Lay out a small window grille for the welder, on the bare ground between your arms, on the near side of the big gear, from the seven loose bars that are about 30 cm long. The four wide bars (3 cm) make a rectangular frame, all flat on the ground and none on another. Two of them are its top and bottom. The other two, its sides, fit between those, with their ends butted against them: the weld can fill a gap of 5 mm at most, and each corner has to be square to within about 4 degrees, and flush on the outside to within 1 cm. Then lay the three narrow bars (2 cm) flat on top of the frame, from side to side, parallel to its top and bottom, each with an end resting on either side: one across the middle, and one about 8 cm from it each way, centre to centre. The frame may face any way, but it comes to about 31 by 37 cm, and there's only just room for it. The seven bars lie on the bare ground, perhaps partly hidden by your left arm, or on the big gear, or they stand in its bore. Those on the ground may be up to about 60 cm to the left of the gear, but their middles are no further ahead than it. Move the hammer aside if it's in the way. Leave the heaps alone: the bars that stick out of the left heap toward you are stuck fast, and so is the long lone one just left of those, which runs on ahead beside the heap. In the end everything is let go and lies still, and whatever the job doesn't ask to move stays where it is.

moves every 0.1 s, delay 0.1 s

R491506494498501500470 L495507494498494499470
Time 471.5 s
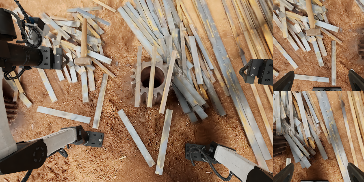C572 R593610298503589545599504486094 L421611317507589546599499486094

R481512488496501501470 L490513488496488497470
R466522477492502501484 L481525478493478495484
R456525468491504501500 L474529470492469494500
R449529459490506500500 L470534463492462493500
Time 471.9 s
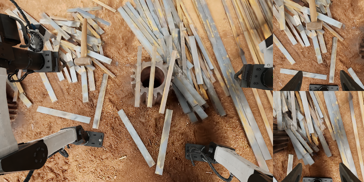C572 R585616295500592539599505488065 L418618313506592539600495498065

R449534453489509500500 L468537461491457493500
R450539450487511500500 L468540460490455493500
R454541448486513500500 L468542460490454493500
R456542447486514500500 L469543460490453494500
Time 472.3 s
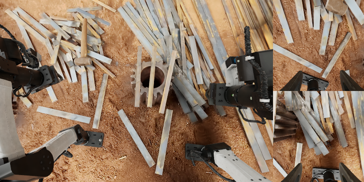C572 R564628283497596528600505492065 L408632300500597526591489539065

R458542447487515499500 L470543459491453494500
R459540447488516499500 L472543459491454495500
R459540449489516499500 L473543459490454496500
R458539452491517500500 L478537464491460497500
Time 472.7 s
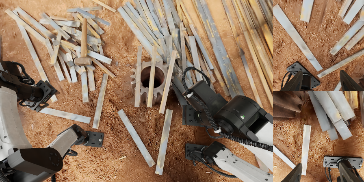C572 R546643266498599512599503490065 L398648286500599512561490579065

R454541453491516501500 L481531470492466499500
R458537458492515501500 L485523478494474500500
R462532463493515502500 L489518483495481500500
R473522473494513502500 L493510488496488500500
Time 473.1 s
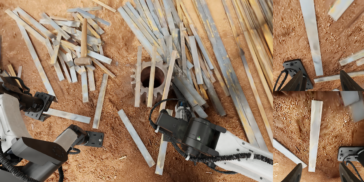C572 R531655251499600504599502485065 L393658278500600506532495595065

R482516479495511501500 L497505491497493500500
R492510487496508500500 L499502493497496500500
R499507491497506498500 L500502493497497500500
R504505494498504497500 L500502493497497500500
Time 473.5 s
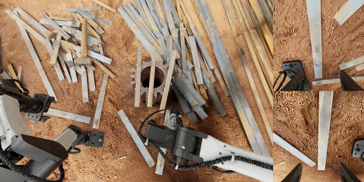C572 R524660246495600501597505477065 L391659277500600505526495596065

R506504494498503497500 L501502493496497500500
R507504494498502496500 L501502493497498500500
R507504494498501496500 L501502495
R507503495498500496500 L502501496
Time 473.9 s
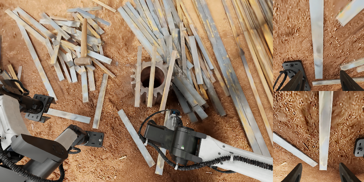C572 R524660246495600501597505474065 L391660276499600504524497597065

R507502496498500497500 L502500498
R506501497499500497500 L502500498
R506500498 L502500498
R505500498 L502500499
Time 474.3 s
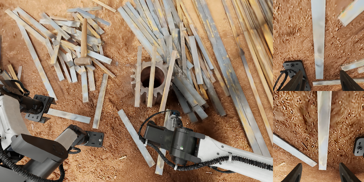C572 R524661245496600500597504474065 L391660275499600503524497597065

R505500499 L502499499
R504500499 L502499499
R502500500
hold
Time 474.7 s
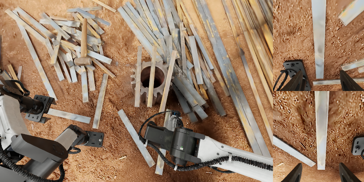C572 R525661244498600499597502474065 L391660275499600503524498597065

hold
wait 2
R500512500 L500511500
R501524500 L500523500
R500538501500500500500 L499538501
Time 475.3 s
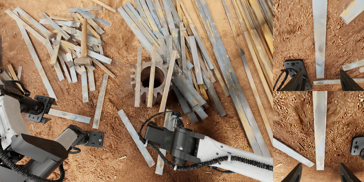C572 R527662244500600498597499474065 L392662274501600501524499597065

R493544503501500503500 L494543505
R486542505501500506500 L490542509503500504500
R482538506502500508500 L487539511504500504500
R479529507503500510500 L486531512504500505500
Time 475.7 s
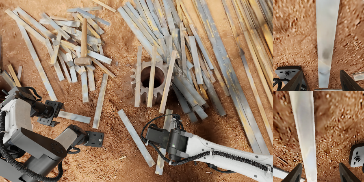C572 R531676242508600496596492474065 L395675272504600498524501597065

R479523507503500510500 L487524512505500505500
R481515506502500509500 L487516511505500505500
R482511506502500508500 L489512509504500504500
R484511505502500507500 L491509508503500503500
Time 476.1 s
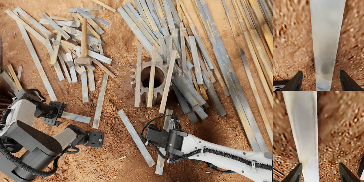C572 R530682243506600496596493474064 L394682273502600500524500597065

R484511505502500507500 L493507506502500502500
R484511505502500507500 L494505505
R484511505502500507500 L495504504
R484511505502500507500 L496504503
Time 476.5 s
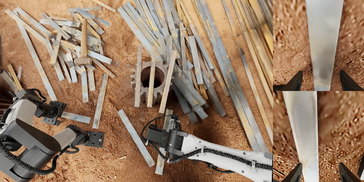C572 R530682243506600496596493474064 L393683274501600501524499597065

R484511505502500507500 L496504503
R484511505502500507500 L497503503
R484511505502500507500 L498503502
R484511505502500507500 L498503502
R484511505502500507500 L498503502
R484506505502500507500 L498503502
R484501505502500507500 L498503502
R484501505502500507500 L498503502
R484501505502500507500 L498503502
R484501506502500507500 L498503502
R484502506502500508500 L498503502
R483504506502500508500 L498503502
R483507506502500508500 L498503502
R484508505502500507500 L498503502
R484510505502500507500 L498503502
R485511505502500507500 L498503502
R484511505502500507500 L498503502
R484511505502500507500 L498503502
R484511505502500507500 L498503502
R484511505502500507500 L498503502
R484511505502500507500 L498503502
R484511505502500507500 L498503502
R484511505502500507500 L498503502
R485511505502500507500 L498503502
R485511505502500507500 L498503502
R485502505502500507500 L498503502
R484492505502500507500 L498503502
R485491505502500507500 L498503502
R483491506502500508500 L498503502
R483491506502500508500 L498503502
R483492506502500508500 L498503502
R483495506502500508500 L498503502
R483498506502500508500 L498503502
R484501505502500507500 L498503502
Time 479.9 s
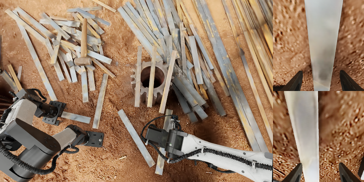C572 R530682243505600497596494474064 L393683274501600501524499597065

R486504505502500507500 L498503502
R488507504501500506500 L498503502
R491509503501500504500 L498503502
R494510502 L498503502
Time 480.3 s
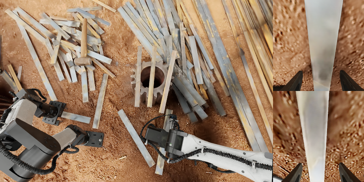C572 R527682244501600498597498474064 L393683274501600501524499597065

R496510502 L498503502
R496508502 L498503502
R496506502 L498503502
R497505502 L498503502
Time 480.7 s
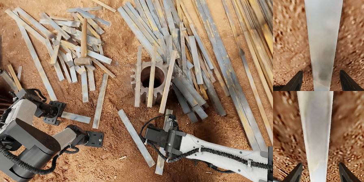C572 R527684244501600498597499474064 L393683274501600501524499597065

R497505501 L498503502
R498505501 L498503502
R498504501 L498503502
R498504501 L498503502
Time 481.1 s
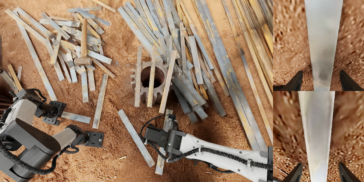C572 R527684244501600498597499474064 L393683274501600501524499597065

R499504501 L498503502
R499502501 L498503502
R499499501 L498503502
R498499501500500502460 L498503502
R498499501500500502460 L498503502
R498500501500500501460 L498503502
R500499500500499501469 L498503502
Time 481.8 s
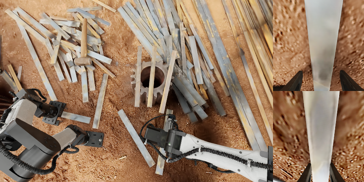C572 R526684244500600498597500474031 L393683274501600501524499597065

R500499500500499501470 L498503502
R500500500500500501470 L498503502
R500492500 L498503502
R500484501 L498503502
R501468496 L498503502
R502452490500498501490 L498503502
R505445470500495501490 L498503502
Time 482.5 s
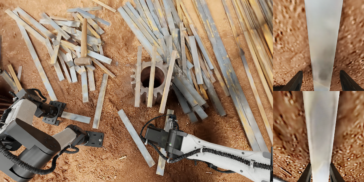C572 R527681244500600498597499474031 L393683274501600501524499597065

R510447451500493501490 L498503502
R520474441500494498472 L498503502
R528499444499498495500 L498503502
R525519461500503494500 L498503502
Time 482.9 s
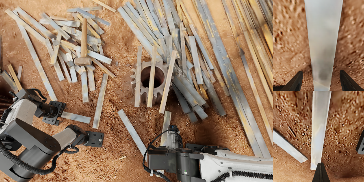C572 R526669228494600498599506489000 L393683274501600501524499597065

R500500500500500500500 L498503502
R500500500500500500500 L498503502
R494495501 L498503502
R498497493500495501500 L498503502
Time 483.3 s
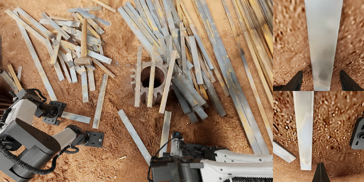C572 R531672224499600498599500489000 L393683274501600501524499597065

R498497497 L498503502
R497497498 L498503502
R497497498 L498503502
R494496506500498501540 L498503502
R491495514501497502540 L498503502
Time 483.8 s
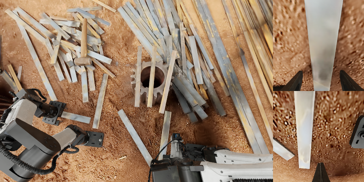C572 R531672223499600498600500491007 L393683274501600501524499597065

R485495526501501503540 L498503502
R479495535501504503525 L498503502
R476498539501506504518 L498503502
R475502538501506504506 L498503502
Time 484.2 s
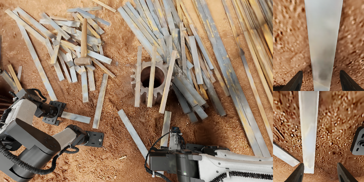C572 R529672231499600498599500485060 L393683274501600501524499597065

R479507531502504504500 L498503502
R481510524502503504500 L498503502
R484513515502501504500 L498503502
R489515510502500503500 L498503502
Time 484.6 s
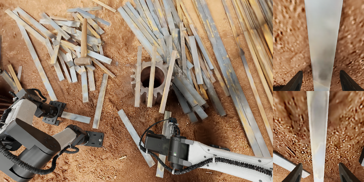C572 R525675239498600498598501478064 L393683274501600501524499597065

R495518506 L498503502
R500519504501500500500 L498503502
R501517504501500499500 L498503502
R500514504 L498503502
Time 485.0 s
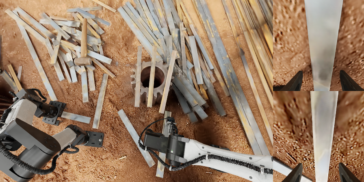C572 R524679240497600498598503478064 L393683274501600501524499597065

R500511504501500499500 L498503502
R501509504 L498503502
R501507503 L498503502
R502506503 L498503502
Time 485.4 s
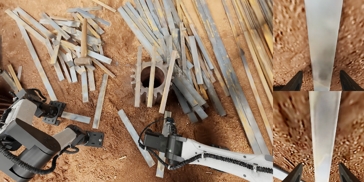C572 R524682240497600498598502478064 L393683274501600501524499597065

R502505503 L498503502
R502504503 L498503502
R501504503 L498503502
R502504503 L498503502
R502503503 L498503502
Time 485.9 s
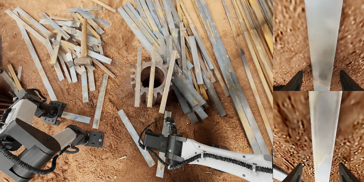C572 R524682240497600498598502478064 L393683274501600501524499597065

R501502503 L498503502
R500501503 L498503502
R500500502 L498503502
L498503502
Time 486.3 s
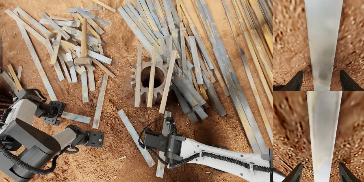C572 R524683241498600498598502478064 L393683274501600501524499597065

L498503502
L498503502
L498503502
L498503502
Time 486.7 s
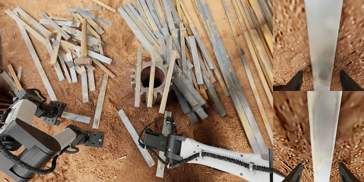C572 R524683241498600499598502478064 L393683274501600501524499597065

L498503502
R500501500 L498503502
R500503500 L498503502
R500503500499500500460 L498503502
R500502500499500500460 L498503502
R500502500499500500460 L498503502
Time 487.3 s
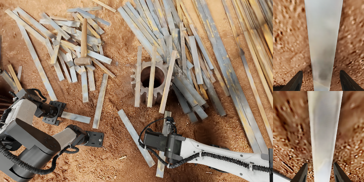C572 R524683241498600499598502478038 L393683274501600501524499597065

R499502500500500500470 L498503502
R499502500500500500470 L498503502
R498502500500500501470 L498503502
R498494501 L498503502
R498487501 L498503502
R499471496 L498503502
R501455491 L498503502
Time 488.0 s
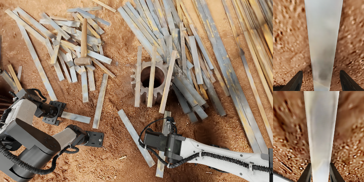C572 R525683241499600499598501478031 L393683274501600501524499597065

R505447472500497502490 L498503502
R512447454500496502490 L498503502
R522472443499497499490 L498503502
R529493445498500496490 L498503502
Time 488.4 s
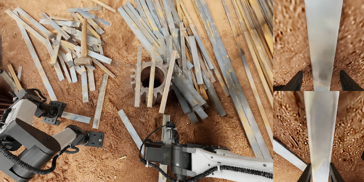C572 R524671232495600500599505488031 L393683274501600501524499597065

R524512462499504496490 L498503502
R520523475499506497490 L498503502
R509522487499508500490 L498503502
R497518492498507504490 L498503502
